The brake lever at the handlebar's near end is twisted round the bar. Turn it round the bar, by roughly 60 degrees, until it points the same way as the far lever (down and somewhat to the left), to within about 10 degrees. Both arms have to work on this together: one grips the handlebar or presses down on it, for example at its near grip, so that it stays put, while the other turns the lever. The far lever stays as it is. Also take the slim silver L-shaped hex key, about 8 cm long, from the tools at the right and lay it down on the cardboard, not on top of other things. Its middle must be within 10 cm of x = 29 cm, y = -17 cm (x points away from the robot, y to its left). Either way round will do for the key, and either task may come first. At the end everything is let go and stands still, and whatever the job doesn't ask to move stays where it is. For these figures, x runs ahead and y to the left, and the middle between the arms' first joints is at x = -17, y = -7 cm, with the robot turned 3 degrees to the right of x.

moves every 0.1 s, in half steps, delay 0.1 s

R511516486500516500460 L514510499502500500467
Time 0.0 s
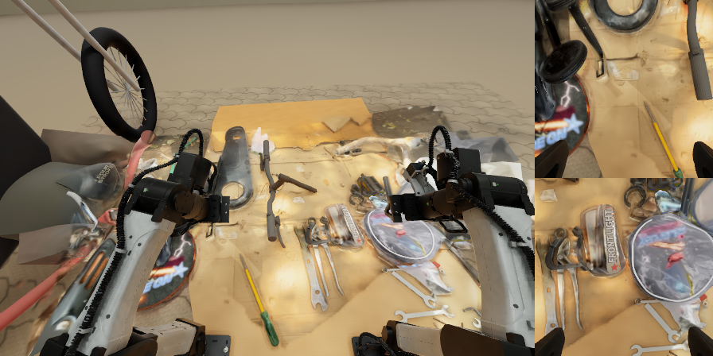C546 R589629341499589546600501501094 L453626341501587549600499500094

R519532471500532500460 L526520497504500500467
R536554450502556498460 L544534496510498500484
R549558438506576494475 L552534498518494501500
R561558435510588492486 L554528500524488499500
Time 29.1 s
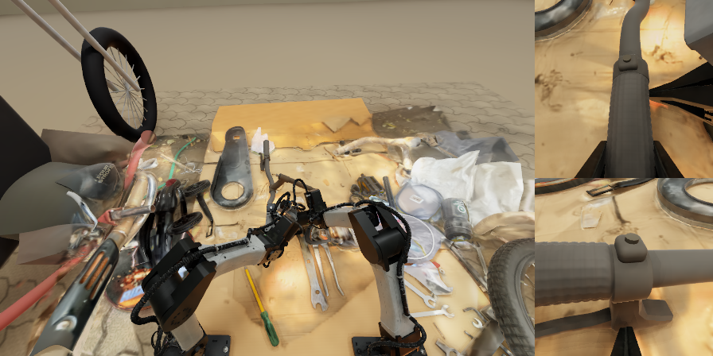C546 R501695374412547509513506599000 L496682360496569572600501505033

R470512495502494500500
R470510493502494500500
R468508489502494500500
R466506488502494500500
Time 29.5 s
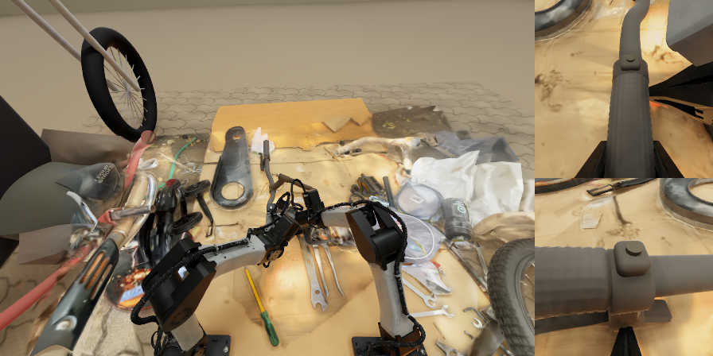C546 R499696375412547508512506599000 L496682360496569572600501505033

R466506490502492500500
R464504490504492500500
R466502490504494500500
R474502491
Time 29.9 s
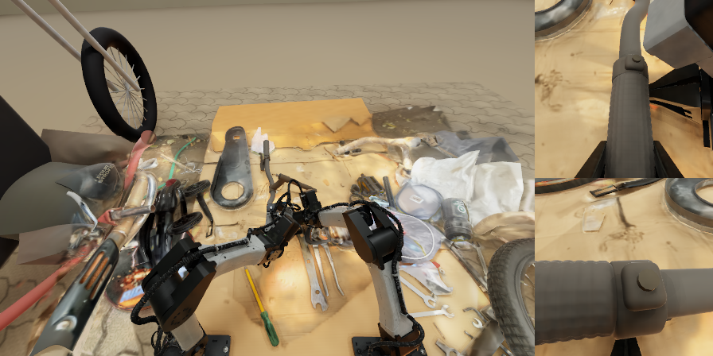C546 R496697374412547506509506599000 L496682360496569572600501505033

R478502493
R482502497
R484502497
R484502499
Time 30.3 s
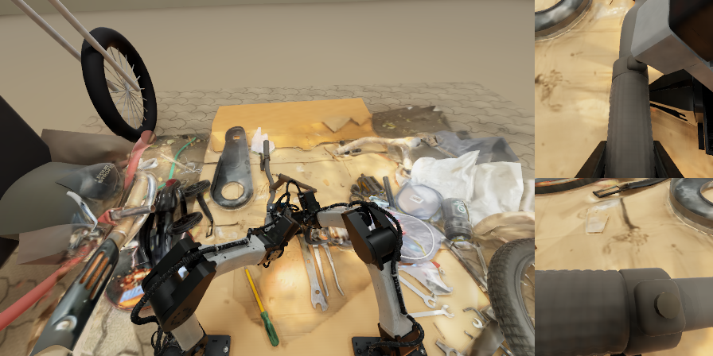C546 R495697373412547505509506599000 L496682360496569572600501505033

R486500499
R490498502
R496496506
R500494508
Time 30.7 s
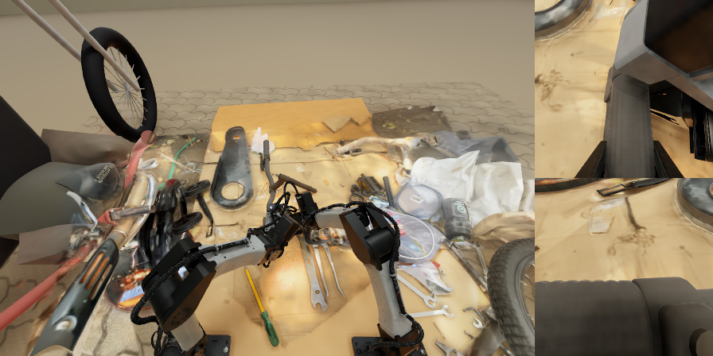C546 R493698372412547504507506600000 L496682360496569572600501505033

R502494508
R502494508
R502496508
R502496506
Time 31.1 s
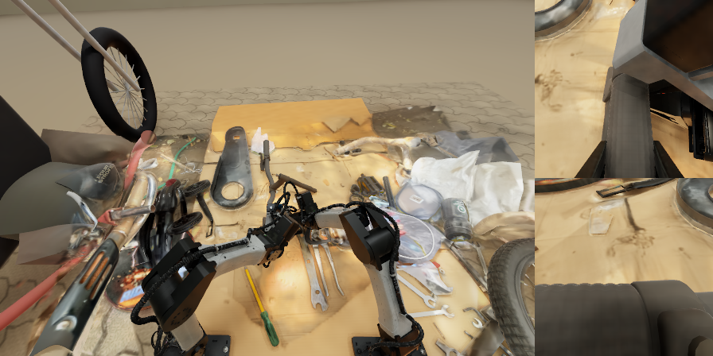C546 R493697372412547504507505600000 L496682360496569572600501505033

R502498504
R502498504
hold
hold
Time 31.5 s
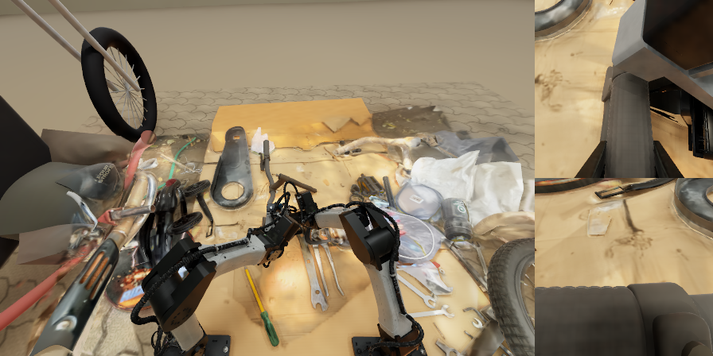C546 R493697373412547505508504600000 L496682360496569572600501505033

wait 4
R524498501 L500500500500500500530
R544496500 L500500500500500500530
R576484494 L501490488500500500524
R607472485 L499482476
R615444471494496500500 L498462462
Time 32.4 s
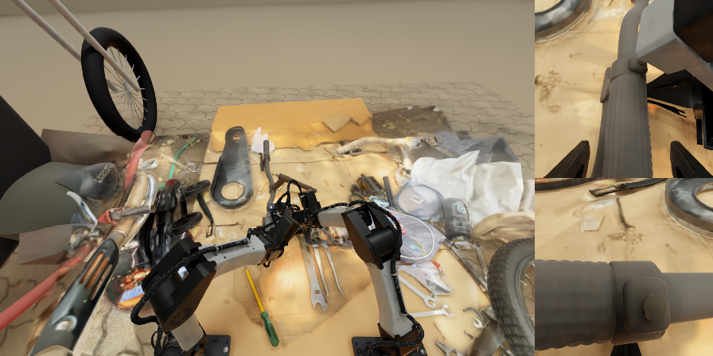C546 R501697376412547508510502599000 L496681360497569573600500505061

R606416463494492502500 L496444450
R572410455494488502500 L493422446
R546420448490488502500 L486410449502496504500
R524450451488488501500 L484414461502494504500
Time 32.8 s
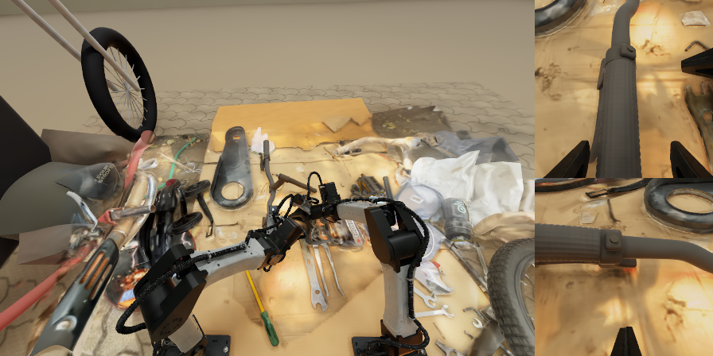C546 R514687377412546511512499599000 L499677354499570572600499502061

R512470455488490501500 L480424467502492506500
R510480460488492501500 L477448475502492506500
R510480466490494502500 L477464481502492508500
R509478470490496502500 L477472487502494506500
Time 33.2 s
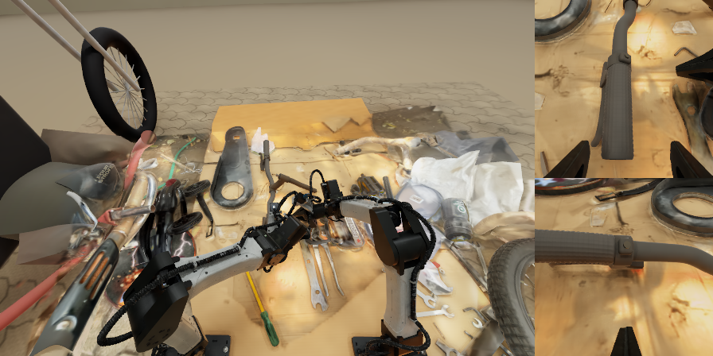C546 R515685375412547507509501600000 L499669351499570572600499503061

R509476472492496502500 L480470491504494504500
R509478476492498502500 L484468493504496504500
R507486480494498502500 L484468493504496502500
R503498484492498502500 L486470493
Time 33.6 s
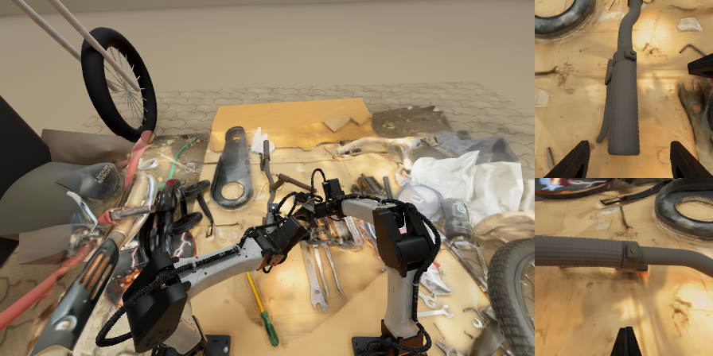C546 R516681373411546506507501600000 L498668350497570572600500504061

R503510486492500500500 L490478496
R502514490494500498500 L494492498
R500512494
R500510496 L500506498
